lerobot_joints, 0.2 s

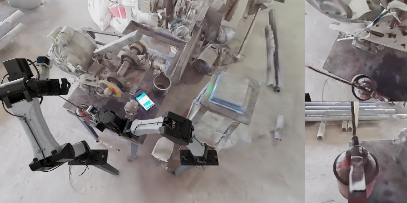R joints 76 120 79 23 14 3, 184 265 162, 46 84 -29, 88 -47 2, 16. L joints 24 70 105 -88 16 19, 238 368 366, 63 -1 -78, 0 -100 1, 95. Camera -171 -41 978, 48 -1 -88, 0 -100 1
{"right_j1.pos": 76.3, "right_j2.pos": 119.8, "right_j3.pos": 78.6, "right_j4.pos": 23.5, "right_j5.pos": 14.3, "right_j6.pos": 2.6, "right_grip.pos": 17, "left_j1.pos": 24.5, "left_j2.pos": 70.4, "left_j3.pos": 105.0, "left_j4.pos": -88.3, "left_j5.pos": 15.5, "left_j6.pos": 18.9, "left_grip.pos": 100}

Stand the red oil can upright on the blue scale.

{"right_j1.pos": 77.5, "right_j2.pos": 112.2, "right_j3.pos": 67.5, "right_j4.pos": 25.5, "right_j5.pos": 10.9, "right_j6.pos": 2.5, "right_grip.pos": 0, "left_j1.pos": 24.5, "left_j2.pos": 70.4, "left_j3.pos": 105.0, "left_j4.pos": -88.3, "left_j5.pos": 15.5, "left_j6.pos": 18.9, "left_grip.pos": 100}
